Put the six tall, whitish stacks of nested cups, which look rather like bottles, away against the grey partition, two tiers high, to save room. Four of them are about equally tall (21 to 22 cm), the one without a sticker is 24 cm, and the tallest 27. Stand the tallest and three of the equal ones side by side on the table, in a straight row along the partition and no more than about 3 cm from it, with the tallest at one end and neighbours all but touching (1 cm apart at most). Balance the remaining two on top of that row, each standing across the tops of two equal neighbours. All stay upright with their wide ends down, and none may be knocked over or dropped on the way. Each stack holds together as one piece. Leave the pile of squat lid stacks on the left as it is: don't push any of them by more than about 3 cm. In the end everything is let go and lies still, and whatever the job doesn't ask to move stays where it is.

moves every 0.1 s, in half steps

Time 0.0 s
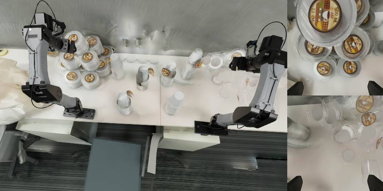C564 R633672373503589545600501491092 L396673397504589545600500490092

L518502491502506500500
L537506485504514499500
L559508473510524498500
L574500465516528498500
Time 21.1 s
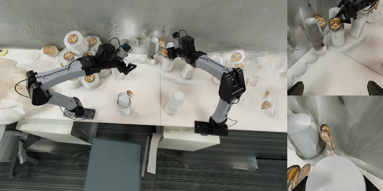C564 R548700427460555573588501548067 L487678384573549548555499417091

R496448536516504506490 L459540417493514514500
R495444538516502508490 L452542405491516515500
R496442536516502508490 L462534427495514512500
R499440529516502506490 L462536427495514512500
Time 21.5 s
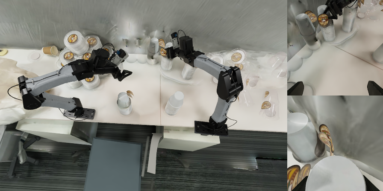C564 R547702430460555573588501548067 L482677373575550542549500413091

R502436526516504506490 L460544419493518514500
R504432524516504508490 L452548407494520516500
R504432524516502508490 L462538429495516512500
R503434522514502507490 L462538429497518511500
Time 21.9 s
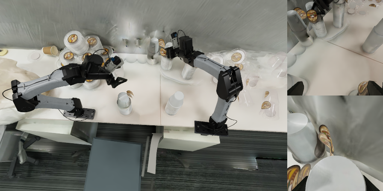C564 R546702430460554574588501548067 L477677361578552535541499409091

R503436522514504507490 L461548423496520516500
R503436522514504507490 L453550411494524518500
R505438521514504507490 L464544437497518513500
R503438522514502507490 L465544441497518513500
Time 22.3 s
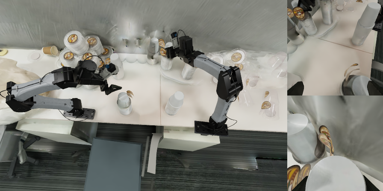C564 R546701430460554574588501548067 L472677350581553526531499405091

R503438522514502507490 L466550436498520515500
R505438521514504507490 L465552432498522515500
R503438522514502507490 L473546455497516513500
R503438522514502507490 L477556464498512515500
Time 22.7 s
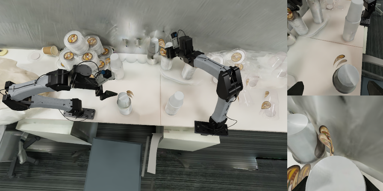C564 R546701430460554574588501548067 L469677342583553518522499402091

R503438522514504507490 L483566465498512517500
R503438522514504507490 L485568463498514517500
R503438522514502507490 L485564471499510515500
R503438522514502507490 L485558479499508515500
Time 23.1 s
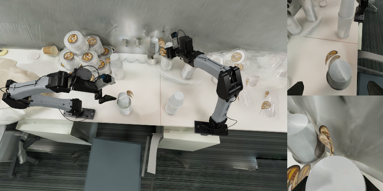C564 R546701430460554574588501548067 L468680337583555512515499401091

R503438522514504507490 L491556488499504515500
R505438521514504507490 L494556493499502513500
R503438522514502507490 L499562494499502513500
R503438522514502507490 L499564494499502515500
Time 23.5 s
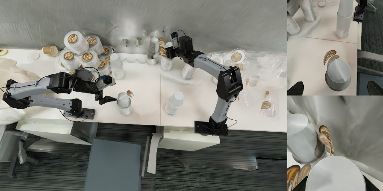C564 R546701430460554574588501548067 L469681337583554512514499401091

R503438522514502507490 L499562494499502515500
R503438522514504507490 L494556493499502515500
R503438522514504507490 L492554494499502515500
R503438522514504507490 L490552492499502515500
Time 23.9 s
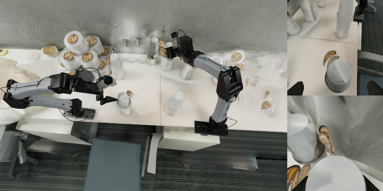C564 R546701430460554574588501548067 L469682337583554512514499401091

R503438522514502507490 L490552492499502515500
R503438522514502507490 L490550494499502515500
R504446517512502505490 L490550494499502515500
R506454515512502505490 L490550494499502515500
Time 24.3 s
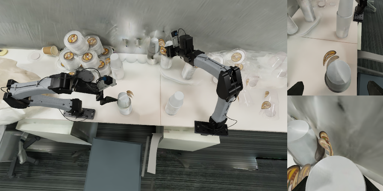C564 R546699431459553575588501548067 L469682337583554511514499401091

R505454513512502505490 L490550494499502515500
R505456513509502504490 L490550494499502515500
R505458513509502504490 L490550494499502515500
R505458513509502504490 L490538494500502510500
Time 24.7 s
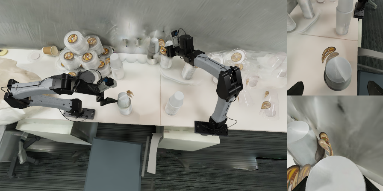C564 R546699431459552575588501548067 L469686336582557511513499401091

R505458513509502504490 L493524496499500506500
R505458513509502504490 L496514499
R505458513509502504490 L496510501
R505458513509502504490 L496508501
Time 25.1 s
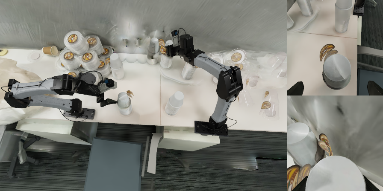C564 R546698431459552575588501547067 L469688336581558510513500401091

R505462511509502504490 L496508501
R503474505507502502490 L496508501
R502482501 L496508501
R500484500 L496508501
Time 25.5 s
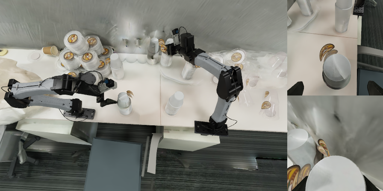C564 R547696433459550576588501547067 L469688336581558510513500401091

R500484500 L498508500
R500484500 L499506502
R500484500 L499504502
R500484500
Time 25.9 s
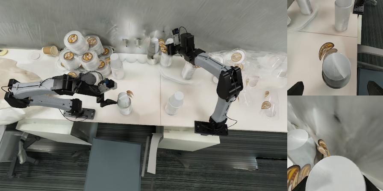C564 R547696433459550577588501547067 L468689336580559510512500401091

R500486498
R500488498
R501488498
R501488498
R501488498
R501488498
R494504510 L515520501
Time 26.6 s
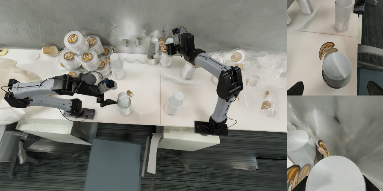C564 R546695433459549577588501547067 L469689336580559510513500401091

R490518519 L527536502
R488522519 L525532500500502500500
R488540519 L523532501
R490548517 L525526500
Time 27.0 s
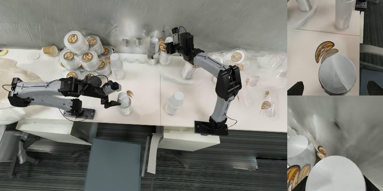C564 R545696435458546578588501547067 L473696336579560510513500401091

R490544519 L523524501
R492536516 L518524500
R493528514 L516518498
R494522510 L512508499
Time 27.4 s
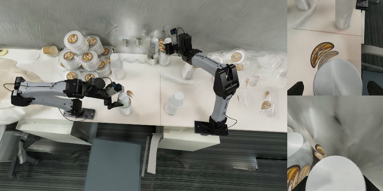C564 R544699437458547578588501547067 L475700337579560510513500401091

R494524510 L510506498
R494526510 L512506497
R494530510 L514510499
R494532510 L514512499
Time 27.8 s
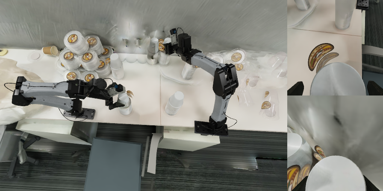C564 R544700438458547578588501547067 L477702337579560510513500401091

R496530509 L510510498
R496526507 L507504496
R498522507 L505498497
R497520505 L505496497
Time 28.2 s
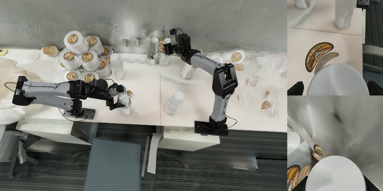C564 R544701438458547578588501547067 L477703337579560510513500401091

R497520505 L505496497
R497520505 L505496497
R497520505 L505496497
R497520505 L503498497
R497520505
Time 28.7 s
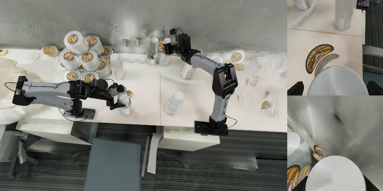C564 R543701439458547578588501547067 L478703337580560510513500401091

R497520505
R499520502
R499514502
R500504500
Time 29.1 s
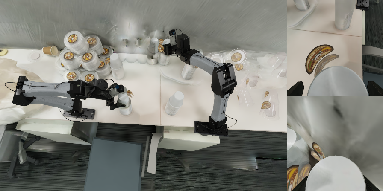C564 R543703439459548577588501547067 L478702337580560510513500401091

hold
hold
R500502500500500500526 L500500498500500498460
R500502500500500500526 L500500498501500498460
